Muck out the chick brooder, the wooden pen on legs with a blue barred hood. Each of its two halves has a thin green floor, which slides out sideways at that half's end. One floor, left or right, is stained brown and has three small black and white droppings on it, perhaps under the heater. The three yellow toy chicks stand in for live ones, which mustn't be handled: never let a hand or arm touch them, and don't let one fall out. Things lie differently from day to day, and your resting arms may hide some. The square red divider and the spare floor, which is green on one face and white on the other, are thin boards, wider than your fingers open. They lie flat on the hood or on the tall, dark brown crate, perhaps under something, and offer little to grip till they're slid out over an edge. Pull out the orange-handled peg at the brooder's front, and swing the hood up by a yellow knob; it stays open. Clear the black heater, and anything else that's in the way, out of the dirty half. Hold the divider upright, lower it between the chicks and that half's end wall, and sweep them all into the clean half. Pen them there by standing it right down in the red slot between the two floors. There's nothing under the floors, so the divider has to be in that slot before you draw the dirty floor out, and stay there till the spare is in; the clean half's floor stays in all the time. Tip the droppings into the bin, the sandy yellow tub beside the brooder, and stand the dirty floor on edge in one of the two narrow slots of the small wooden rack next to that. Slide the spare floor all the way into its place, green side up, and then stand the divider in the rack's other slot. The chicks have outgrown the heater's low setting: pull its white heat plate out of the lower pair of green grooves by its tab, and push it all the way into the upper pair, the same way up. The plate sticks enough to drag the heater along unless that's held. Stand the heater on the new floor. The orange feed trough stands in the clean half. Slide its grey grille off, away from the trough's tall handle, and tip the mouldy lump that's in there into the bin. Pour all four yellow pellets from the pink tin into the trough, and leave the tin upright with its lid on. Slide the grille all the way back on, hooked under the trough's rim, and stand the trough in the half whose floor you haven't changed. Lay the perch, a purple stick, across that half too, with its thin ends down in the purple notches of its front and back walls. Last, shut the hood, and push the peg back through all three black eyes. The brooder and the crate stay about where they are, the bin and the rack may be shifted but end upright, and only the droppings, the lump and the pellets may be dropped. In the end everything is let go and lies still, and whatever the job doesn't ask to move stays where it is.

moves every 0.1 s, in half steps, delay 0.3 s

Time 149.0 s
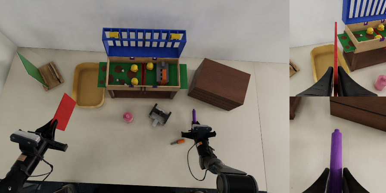C574 R574744286496561579600502503016 L429668276526542587596500472004

R500520496
R500518494
R500512494
R500508494
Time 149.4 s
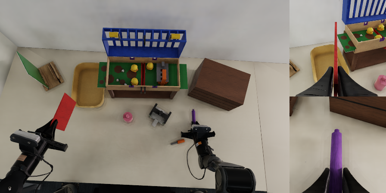C574 R575747286497561579600502502016 L429668276526542587596500472004

R500510492
R499510490494502500490
R499510490
R500510492
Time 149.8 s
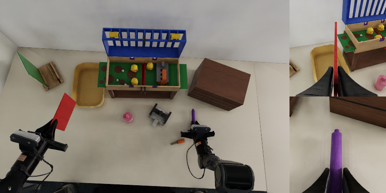C574 R575747286497560580600502503016 L429668276526542587596500472004

R500510492
R500508492
R500508492
R500508494
R500506496
R498506496
R498504496
R500504496
R498504496
R498504498
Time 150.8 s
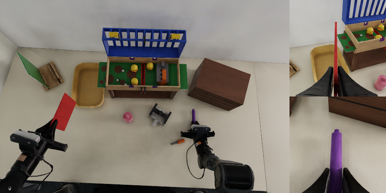C574 R575747286497560580600502502016 L429668276526542587596500472004

hold
R500502498498500500517
R500502498498500500517
R500500500500500500514
R498492506
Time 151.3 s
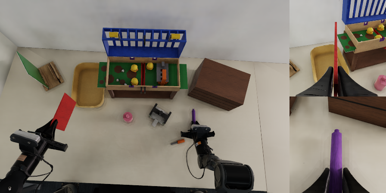C574 R575748286497561579600502501018 L429668276526542587596500472004

R496492506
R496492506
R498492506
R497474490
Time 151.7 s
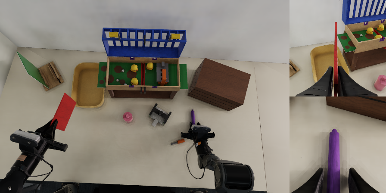C574 R575749285498563578600502500032 L429668276526542587596500472004

R499456474
R498440462
R500432462506498500500
R501448482508500500500
R504468496506502500500
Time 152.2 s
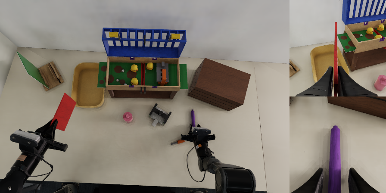C574 R575747281498564577600502501032 L429668276526542587596500472004

R477470519504494506508
R452464535501486512508
R430456548501480516500
R444460543503484512500
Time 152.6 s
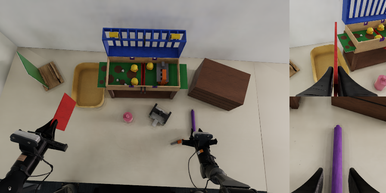C574 R574742276497565576600502502034 L429668276526542587596500472004

R435438550500484506500
R419416560500482500500
R411388565500484496500
R415372557500488494500
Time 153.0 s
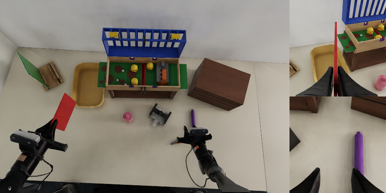C574 R565739280486567572599509511040 L429668276526542587596500472004

R424360538502494494500
R429354522502498496500
R439348519506506496500
R447344521508510498500
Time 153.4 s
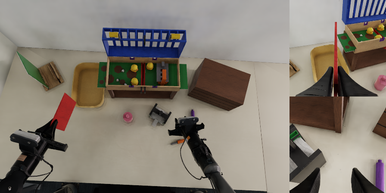C574 R551725288481571568598506521040 L429668276526542587596500472004

R456348546510516499500
R460356568512518499500
R468390582512520501500
R477428585510518501500
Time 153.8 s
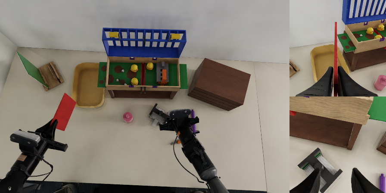C574 R539702292485572568598503519040 L429668276526542587596500472004

R480450583510516501500
R488460565508512502500
R489464557510510503500
R491466553510510503500
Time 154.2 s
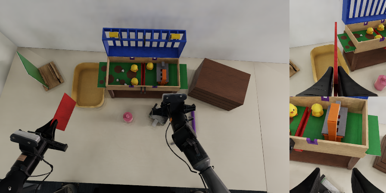C574 R534691304492570571599501510040 L429668276526542587596500472004

R491466551510510503500
R492468542510508503500
R494468534508506504500
R494468530508506504500
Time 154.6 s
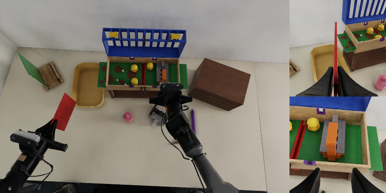C574 R532690313496569573600501504040 L429668276526542587596500472004

R495468526508504504500
R495470524508504504500
R495468522508504504500
R495468524508504504500
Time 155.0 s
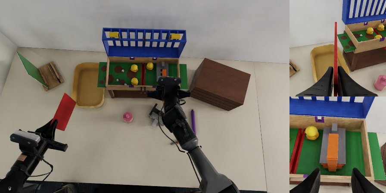C574 R531689318499568573600500501040 L429668276526542587596500472004

R497468518508504504500
R499470512508502504500
R500470508508502504500
R500470508508500504500
